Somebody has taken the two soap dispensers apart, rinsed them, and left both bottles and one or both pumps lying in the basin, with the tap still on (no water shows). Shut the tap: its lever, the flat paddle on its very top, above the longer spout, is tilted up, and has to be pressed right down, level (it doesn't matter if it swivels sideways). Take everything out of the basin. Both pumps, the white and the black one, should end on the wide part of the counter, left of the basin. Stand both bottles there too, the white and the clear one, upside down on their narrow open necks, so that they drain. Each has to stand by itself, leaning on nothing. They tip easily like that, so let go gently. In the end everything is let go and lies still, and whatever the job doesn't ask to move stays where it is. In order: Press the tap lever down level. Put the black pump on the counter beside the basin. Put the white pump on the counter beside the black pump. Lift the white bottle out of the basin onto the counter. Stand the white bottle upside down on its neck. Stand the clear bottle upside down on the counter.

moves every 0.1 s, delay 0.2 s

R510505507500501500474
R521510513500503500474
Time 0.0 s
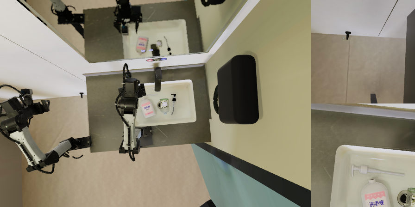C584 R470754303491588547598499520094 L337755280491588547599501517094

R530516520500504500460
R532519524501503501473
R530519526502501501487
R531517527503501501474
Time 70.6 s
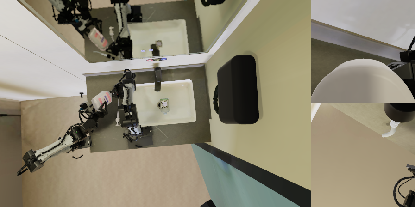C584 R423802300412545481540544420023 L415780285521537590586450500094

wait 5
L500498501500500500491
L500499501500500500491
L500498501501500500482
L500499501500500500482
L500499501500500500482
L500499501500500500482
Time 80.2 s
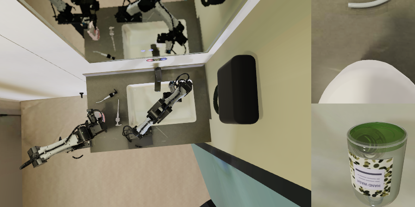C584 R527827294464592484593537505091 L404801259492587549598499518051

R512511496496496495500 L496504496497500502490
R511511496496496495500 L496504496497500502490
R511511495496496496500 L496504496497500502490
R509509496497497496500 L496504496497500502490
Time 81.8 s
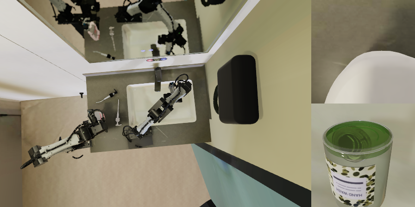C584 R528835292469593480594533509091 L404803257489588546598502518092

R491528496 L500494501
R493521497 L501491500
R493517497 L501488498
R492515495 L502485498
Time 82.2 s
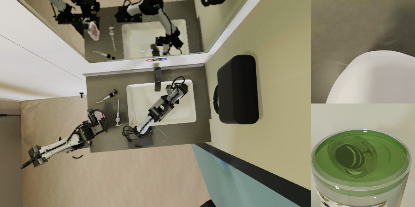C584 R525844290469593480594534510091 L403803257489588546598503518093

R490514494 L504482498503500498500
R489514494 L506479499503500497500
R489514494 L507477500503500496500
R489514494 L506477500504500496500
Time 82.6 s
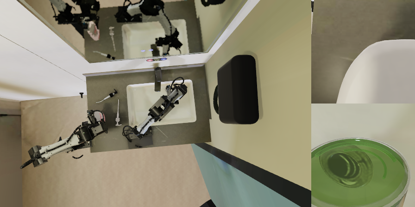C584 R524848290470593481594532510091 L402803255487589544598506518093

R489514493 L506476499504500496500
R489513493 L506475497503500497500
R490511493 L506469495503500497500
R491509494 L506465493503500497500
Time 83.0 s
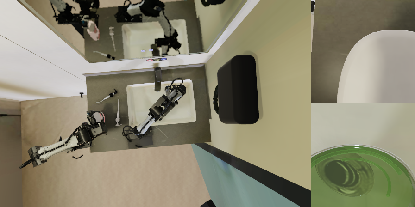C584 R523852289470594481594532511091 L403799254488589545598505518093

R491507494 L504466493503500498500
R491506494499502502500 L501472494503499498500
R490506493498502502500 L499476496503499499500
R490505493498502502500 L500478497503499499500
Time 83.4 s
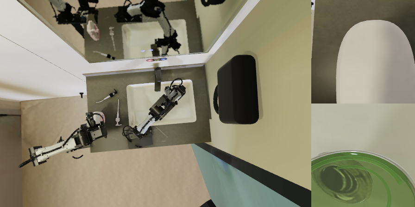C584 R523853289471594481594532511091 L405792251489589545598503517093

R491505493498502502500 L501477498503499498500
R491505493498502502500 L502479499503499498500
R490505493498502502500 L502481499503500499500
R490505493498502502500 L502482499503500499500
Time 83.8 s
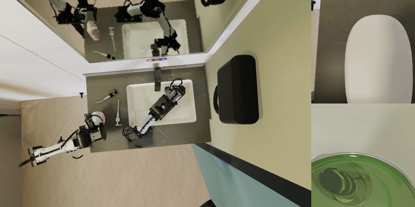C584 R523854289471594481594531511091 L405788249489589545598503518093

R490505493498502502500 L503482499503500499500
R491504493498502502500 L502485500503500499500
R491503493498502503500 L502488502503500499500
R490503493497502503500 L502490503503500499500
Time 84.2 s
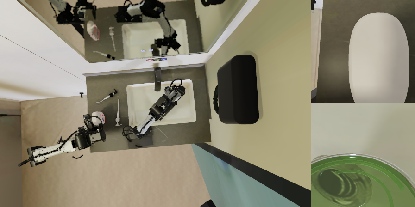C584 R523855289471594482594531511091 L405785248489589545598503518093

R491503493497502503500 L503490503503500499500
R492502494498502502500 L504490503503500499500
R494501496 L504490504503500499500
R496500499 L503493504503500499500
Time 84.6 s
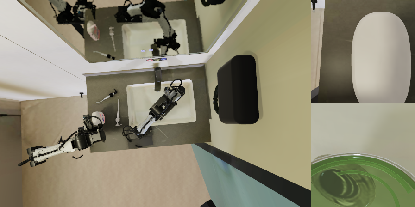C584 R522856288470593480594532511091 L405785248489589544598503518093

R499499502 L501497503
R500499502
R500499502
R500499502
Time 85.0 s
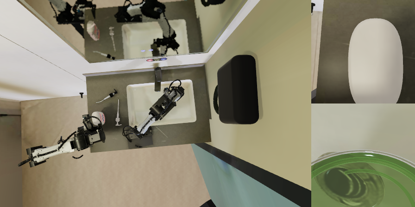C584 R521856286469593479594533509091 L405783249490588546598502519093

R500499502
R500499502
R500499502
R500499502
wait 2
R500499501501500500460
R500499501500500500460
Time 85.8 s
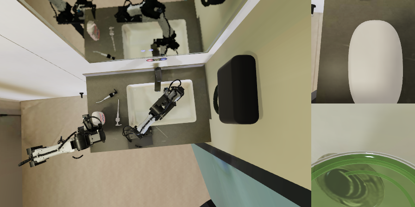C584 R520856287469593479594533509091 L405783249489588547598502519093

R500499501500500500460
R501499500500499500460
R501499500500500500460
R501499500500500500460
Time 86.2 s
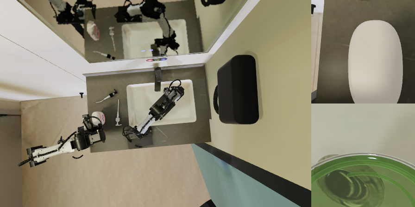C584 R520856287469593480594533509070 L405783249489588547598502519093

R501488500
R501477500
R500461500
R500445500
R500443500
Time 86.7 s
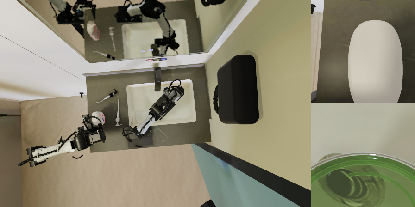C584 R520855287469593480594533509070 L405783249489588547598502519093

R500448500
R498465498
R497478496498500502490
R497486497
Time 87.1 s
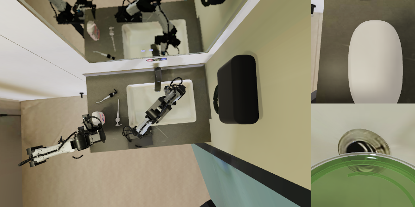C584 R521841288471594481594532510070 L405783249489588547598502519093

R499488499
R500488500
R501488500
R502489501
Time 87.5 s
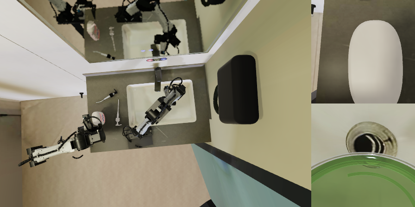C584 R520840287469593480594533509070 L405783249489588547598502519093

R502492502
R501496501
hold
hold
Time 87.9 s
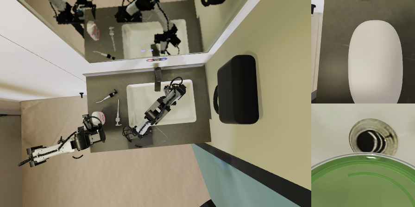C584 R520837287469593480594533509070 L405783249489588547598502519093

hold
hold
R495500499504499502490
R489499497508498504490
R479510494511498506490
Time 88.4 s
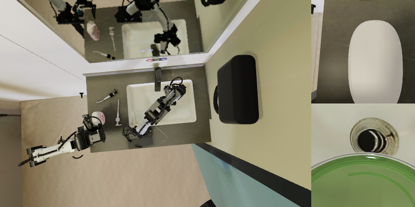C584 R520837287469593480594533509070 L405783249489588547598502519093

R472523493512497506490
R477528496511497504490
R476529500513497502490
R474527504515497501490
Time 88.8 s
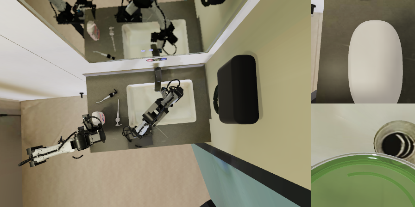C584 R512838284463592485591539512070 L405783249489588547598502519093

R475523505514497500490
R470517508516496500490
R467513510517496500490
R463510508518497500490
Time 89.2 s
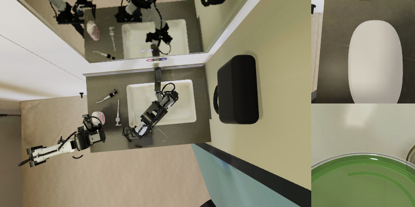C584 R503844281459591491589542516070 L405783249489588547598502519093

R463501513518497501490
R463494517519498501490
R463487520520499502490
R472491516516501502490
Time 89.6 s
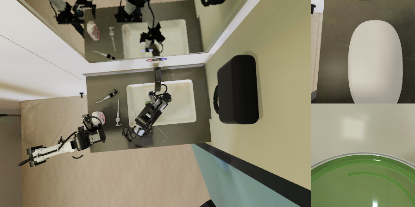C584 R490845281458591501587540527070 L405783249489588547598502519093

R469481521517501504490
R463471527519501505490
R455458533522499506490
R453452536523500507490
